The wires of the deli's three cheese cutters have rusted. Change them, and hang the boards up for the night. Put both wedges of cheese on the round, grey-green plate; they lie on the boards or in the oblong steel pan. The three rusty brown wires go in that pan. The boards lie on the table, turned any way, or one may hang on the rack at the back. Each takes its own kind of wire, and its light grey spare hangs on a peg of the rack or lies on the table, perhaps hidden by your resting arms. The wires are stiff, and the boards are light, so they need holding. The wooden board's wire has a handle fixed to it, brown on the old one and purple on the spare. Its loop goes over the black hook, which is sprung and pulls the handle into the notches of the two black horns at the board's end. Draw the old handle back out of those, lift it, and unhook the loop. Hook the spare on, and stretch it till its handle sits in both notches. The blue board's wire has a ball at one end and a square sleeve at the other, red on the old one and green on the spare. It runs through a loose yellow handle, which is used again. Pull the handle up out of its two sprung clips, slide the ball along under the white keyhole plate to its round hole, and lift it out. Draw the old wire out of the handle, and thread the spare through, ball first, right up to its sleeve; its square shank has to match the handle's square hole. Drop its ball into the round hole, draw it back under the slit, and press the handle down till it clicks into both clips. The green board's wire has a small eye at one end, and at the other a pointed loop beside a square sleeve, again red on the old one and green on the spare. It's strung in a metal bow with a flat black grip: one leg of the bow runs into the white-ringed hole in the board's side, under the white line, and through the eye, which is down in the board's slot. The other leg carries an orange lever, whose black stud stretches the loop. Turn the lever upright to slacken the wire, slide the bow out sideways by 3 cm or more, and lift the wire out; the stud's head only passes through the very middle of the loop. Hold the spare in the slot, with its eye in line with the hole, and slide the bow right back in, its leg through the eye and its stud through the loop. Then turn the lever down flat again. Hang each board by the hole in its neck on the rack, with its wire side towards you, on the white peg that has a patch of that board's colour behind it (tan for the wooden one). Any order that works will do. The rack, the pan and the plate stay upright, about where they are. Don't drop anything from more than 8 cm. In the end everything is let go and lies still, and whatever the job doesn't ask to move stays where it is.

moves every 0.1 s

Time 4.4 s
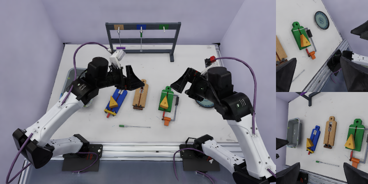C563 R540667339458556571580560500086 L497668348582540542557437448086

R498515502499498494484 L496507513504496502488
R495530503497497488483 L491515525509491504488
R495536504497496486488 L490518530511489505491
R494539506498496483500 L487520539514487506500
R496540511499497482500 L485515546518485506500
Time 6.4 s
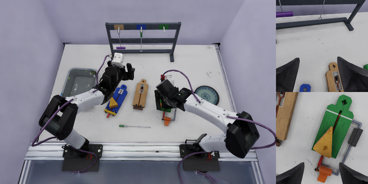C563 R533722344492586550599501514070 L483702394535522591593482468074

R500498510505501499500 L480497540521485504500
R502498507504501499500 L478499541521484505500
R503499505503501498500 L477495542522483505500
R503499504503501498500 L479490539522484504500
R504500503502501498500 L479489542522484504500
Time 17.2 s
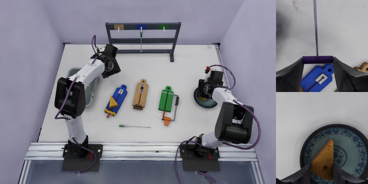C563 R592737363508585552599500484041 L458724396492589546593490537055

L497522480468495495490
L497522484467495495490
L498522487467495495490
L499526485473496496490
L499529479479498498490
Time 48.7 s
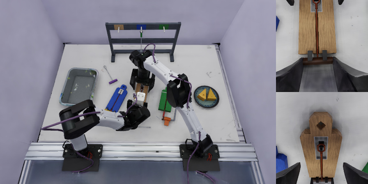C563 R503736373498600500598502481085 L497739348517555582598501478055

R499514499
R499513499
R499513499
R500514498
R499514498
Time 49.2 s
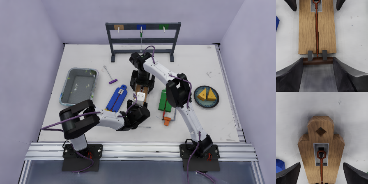C563 R503740373498600500598502481085 L497739348517555582598501478055

R499510499
R499507499
R500506498
R500505498
R500505497
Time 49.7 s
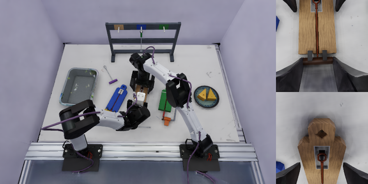C563 R503741373497600501598503481085 L497739348517555582598501478055

R500505497
R500504497
R501504497
R500503498
R500502498
hold
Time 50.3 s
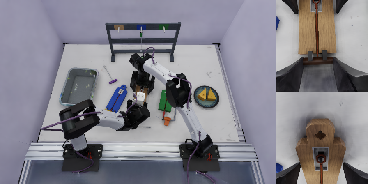C563 R503742372498600500598502481085 L497739348517555582598501478055

hold
R499500500500500500460
R499500500500500500460
R500500500500500500460
R499500501500500500460
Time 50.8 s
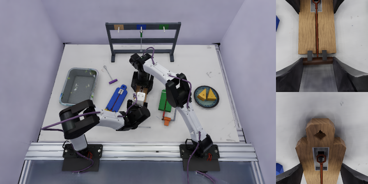C563 R503742372498600500598502481071 L497739348517555582598501478055

R499500500500500500460
R499500501500500500460
R499502501 L499500495
R499503501 L498500490
R499503501 L497500486
R500503501 L495500482500499500490
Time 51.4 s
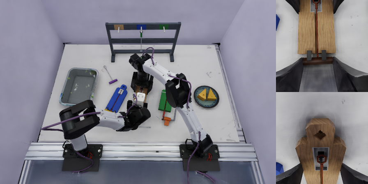C563 R503742372498600500598502482071 L497739347517554582598501480055

R501503502 L494500480
R501503504 L492501478
R501503505 L492501481
R500504507 L493501485
R500504506 L494495490492501502490
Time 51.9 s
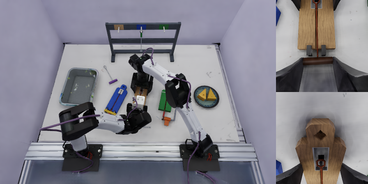C563 R502742370498600498598501482071 L496738343515554583598501481055

R500503506 L494488493486502503490
R500503506 L495482494481502504490
R500503506 L496479494478503503490
R501503505 L495487491482503503490
R502503504 L495494488487504503490
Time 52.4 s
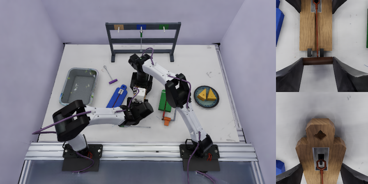C563 R501742371496600499598504482071 L496732345512566574598501483055

R504503502 L497499496492504502490
R504503501 L499501504494504501490
R504503501 L501502510495504500490
R504503501 L501503507496504501490
R504502501 L502504507497504502490
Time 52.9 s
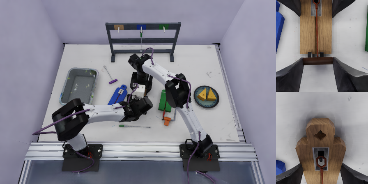C563 R501742371496600500598504482071 L497731348513569571599500483055

R504502500 L501505506498504502490
R504502500 L502505507498504502490
R503502500 L501504508498504502490
R503502499 L503502510499503501490
R503502499 L504501512499503500490
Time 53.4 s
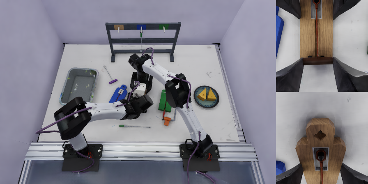C563 R501742372496600500598504482071 L497732350512570570598502482055

R503502499 L504501511500503500490
R503502499 L503501508500503500490
R503502499 L503500505500503500490
R503502499 L502500504
R503502499 L502500504
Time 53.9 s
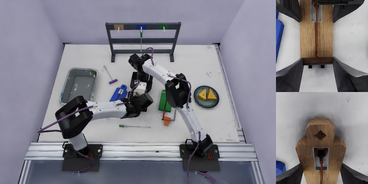C563 R501742372496600500598504481071 L497733352512570570598502481055

R503502499 L503500503
R502502499 L503500503
R502502499 L503500503
R502502499 L503500503
R502502499 L503500503
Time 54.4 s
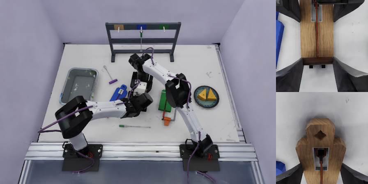C563 R502742372496600500598504481071 L497733352512571570598503479055

R502502499 L503499502
R501502498 L503499501
R500502497 L502499500
R499502496
R499502496
R499502496 L500494500502500499490
R499502496 L498489500504501500490
R499501496 L498481499506501499490
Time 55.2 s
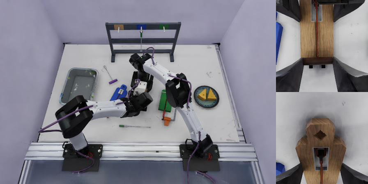C563 R502742373497600500598503480072 L497733353513571569598502479055

R499501497 L497473498508501499490
R499501497 L497474498508500499490
R499501497 L497476499507500498490
R499501497 L497482499506499499490
R499501497 L493490497504499502490
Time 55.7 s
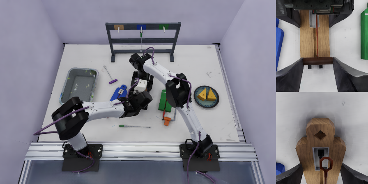C563 R502742373497600500598503480072 L499728354517567572597499478055

R499501497 L491494496503499503490
R499501497 L491494496503499503490
R500501498 L491495496502499503490
R500501499 L491498496501499503490
L491503496499499504490
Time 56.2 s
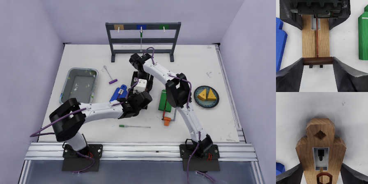C563 R502742373497600500598503480072 L498724354517564575598500478055

L493507496498500504490
L495507497498500503490
L498505498
L500503499
hold
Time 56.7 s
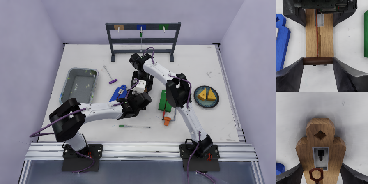C563 R502742373497600500598503480072 L496726353514565574598503479055

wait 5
L499497486502501499490
L497494471504501499490
L495491463505501499490
L488480464506499497490
L480473470506496495490
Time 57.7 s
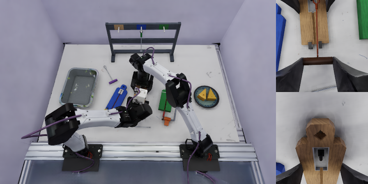C563 R502742373497600500598503480072 L496724341519563575596504473055

L473475473505495497490
L461471474503495498490
L451468475501496500490
L445470479500496502490
L445472483500497503490
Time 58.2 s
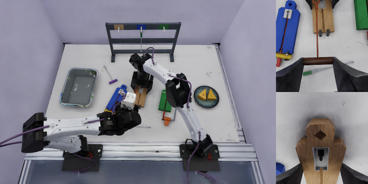C563 R502742373497600500598503480072 L484710331522559577596498473055

L447480486499497505490
L447487489499498506490
L446489492498499506490
L446489494499499506490
L446491497498500506490
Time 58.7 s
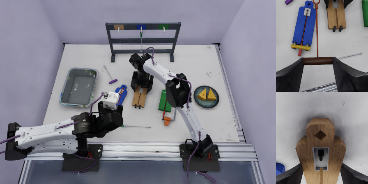C563 R502742373497600500598503480072 L467701328522558578597497474055

L446495500497501507490
L447497501496503508490
L450500502496505508490
L454503504495507508490
L458505506495509507490
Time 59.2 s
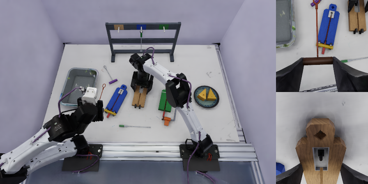C563 R502742373497600500598503480072 L444697332515559580598499483055

L464507509495512506490
L474507513496517505490
L483505517498521502490
L490503525501524499490
L493503532503524498490
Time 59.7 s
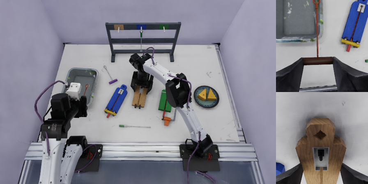C563 R502742373497600500598503480072 L425701337507567574599504488055

L493504537504524498490
L493505542506521498490
L491505545508518498490
L490506547509514499490
L490508548510512499490
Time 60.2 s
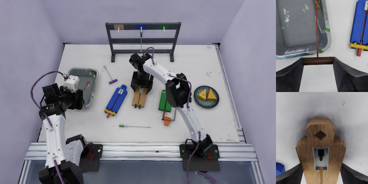C563 R502742373497600500598503480072 L419708348517571568597500475055

L491509549510509500490
L491510550510508499490
L492515548510506499490
L493519546510506499490
L495518540510506499490
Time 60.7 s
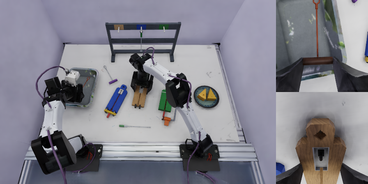C563 R502742373497600500598503480072 L415720363520571567596500471055

L499518531510506499490
L502516523510505499490
L504515516509505499490
L504512514508505499490
L504506513508505498490
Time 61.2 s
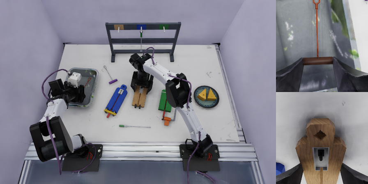C563 R502742373497600500598503480072 L413729367520570568596501471055

L505504512508505498490
L506502511508505498490
L506503509507505498490
L506503508506505498490
L506503508506505498490
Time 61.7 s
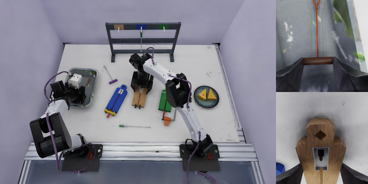C563 R502742373497600500598503480072 L413733368519569570596503471055

L507503508505505497490
L507502507505505497490
L507500507505505497490
L507497507505505497490
L507496506505505497490
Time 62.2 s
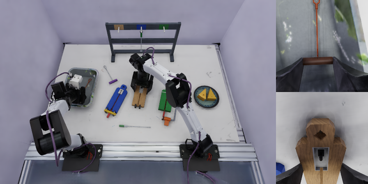C563 R502742373497600500598503480072 L413735368519569570596503471055

L507495506505505497490
L507495506505505497490
L508496505504505497490
L507497504504505497490
L506498502503504498490
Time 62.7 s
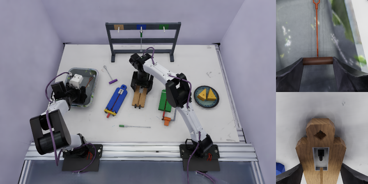C563 R502742373497600500598503480072 L414734369523566572595502468055

L504499501
L502499501
hold
hold
hold
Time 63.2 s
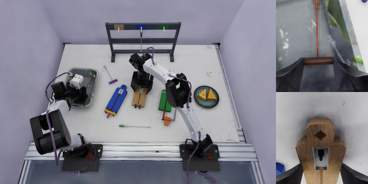C563 R502742373497600500598503480072 L415734370525564572594502466055

hold
L499500500499499500517
L499500500499499500517
L499500500499499500516
hold
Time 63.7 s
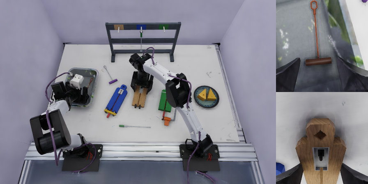C563 R502742373497600500598503480072 L415734370525564572594502466071

hold
hold
hold
L499485500
L499470499
L498457500
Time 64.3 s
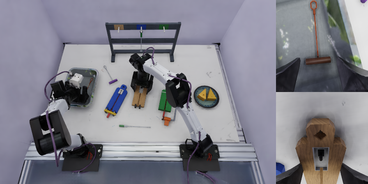C563 R502742373497600500598503480072 L415731370525565571594501466071

L510455505503493501500
L524465506502487500500
L525483502500487499500
L525495505500481498500
L521501509501475498500
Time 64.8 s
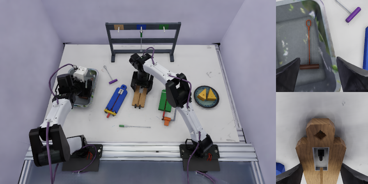C563 R502742373497600500598503480072 L425720373519564575596503473071

L518501510503476499500
L522501514505475499500
L519502517506470499500
L514503516506473500500
L519499518508472499500
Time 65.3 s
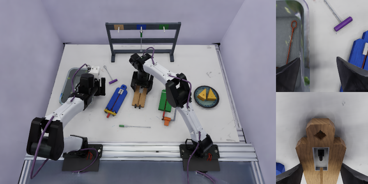C563 R502742373497600500598503480072 L439724375504565576599504491071

L518491523511469499500
L515487524511472499500
R499500494 L521486525512472499500
R498498488 L520487523512470498500
R498498487 L515489520511473499500
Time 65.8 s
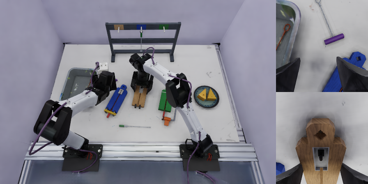C563 R502742373497600501598504480072 L451724382485560579599504516071

R498498480 L518493516509474499500
R496499476 L512495512508474500500
R496499476 L505495509506478501500
R496499477496500500490 L498495503505484502500
R496499478494500500490 L488495497504488502500
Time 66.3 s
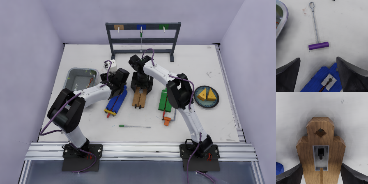C563 R502742372498600507598503481072 L460724386472556578594501533071

R496499478493500501490 L486494497503491503500
R496499478493500501490 L489494499503493503500
R496499478493500501490 L490494499503494503500
R496499478492500501490 L492494500503496502500
R496499478492500501490 L495495501502497501500
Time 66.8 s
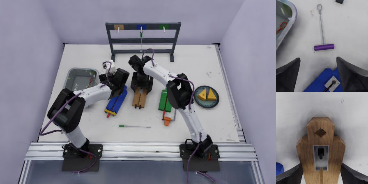C563 R502742372498600507598503481072 L457724385466554577592503539071

R496498478492500501490 L497496501
R496498478493500501490 L499497500
R496499478492500501490 L501497500
R496499478492500501490 L501498501
R496498478492500501490 L501498501
R496498478492500501490 L501497501
R496499478492500501490 L502497501
R496498478492500501490 L502498501
R496498478493500501490 L501498501
R496498478492500501490
R500500500500500500490 L500500500
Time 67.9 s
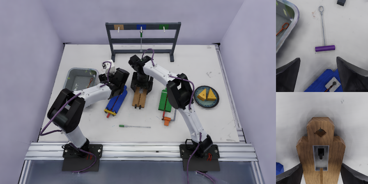C563 R502742372498600507598503481072 L456723385465553577592503540071

hold
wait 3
R500491498
R500483498
R506484487
R512485476
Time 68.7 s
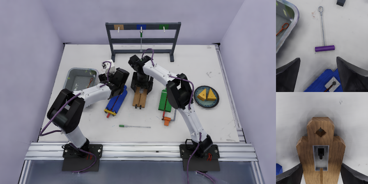C563 R503742372500600508598502482072 L457723385465553577592502540071

R518487465
R520487458
R512487467
R503491477496500503490
R496495486494500504490 L498501499
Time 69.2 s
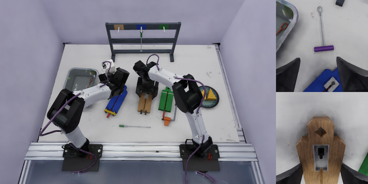C563 R510742364502600509598500482071 L457723386466553577592501540071

R495497487493500504490 L501507503500498501500
R494498487493500504490 L502512506500496501500
R494499487492500504490 L504515509500495501500
R494499487492500504490 L504517510500495501500
R494500487492500504490 L504513511502495501500
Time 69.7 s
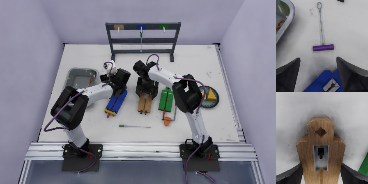C563 R510742364502600508598500482071 L458727386465555576591503540071

R494501487491500504490 L504507511503494500500
R494501487491501504490 L504505512504494500500
R494502487491501505490 L504505512504494500500
R493503486491500505490 L503507510503494501500
R493503486491500505490 L502506508503495501500
